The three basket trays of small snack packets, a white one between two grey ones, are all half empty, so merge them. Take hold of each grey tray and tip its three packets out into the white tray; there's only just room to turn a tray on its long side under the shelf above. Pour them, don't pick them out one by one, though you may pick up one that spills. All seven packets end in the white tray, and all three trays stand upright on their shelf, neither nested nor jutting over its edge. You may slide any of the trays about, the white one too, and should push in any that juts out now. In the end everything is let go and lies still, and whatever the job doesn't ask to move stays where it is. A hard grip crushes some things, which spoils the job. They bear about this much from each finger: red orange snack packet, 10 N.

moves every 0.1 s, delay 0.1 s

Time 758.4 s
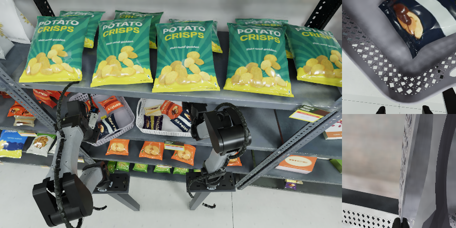C557 R526674399487508599599497513003 L411689343479594528595526485035

R529486495498494493498 L504498498495510508500
R526486493498493492498 L505498498494513510500
R524488486496491491498 L506498498493515512500
R522493481493490490498 L506497498493516513500
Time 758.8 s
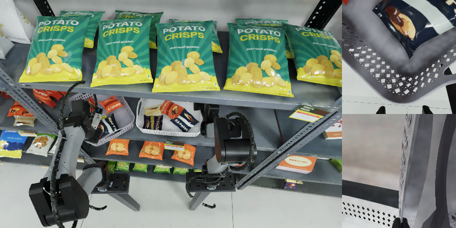C557 R539676398488519597599495513003 L413689343477593527592530475035

R514490483496490490498 L504498498494514511500
R512493479494489489498 L503498498493514512500
R512493476494487488498 L504498498493516513500
R507487480497487490498 L505498499494514511500
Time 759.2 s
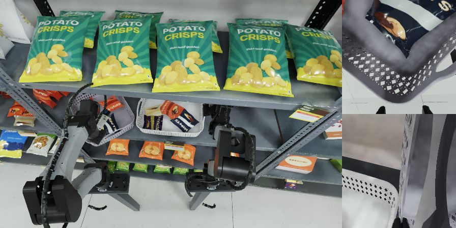C557 R548681389486536592598493518003 L416689343472592527584537460035

R509483479498487488498 L504497499494514511500
R508484477497486487498 L504497499493515512500
R505483481499486488498 L504497499493514511500
R508485478499487487498 L505495501494514511500
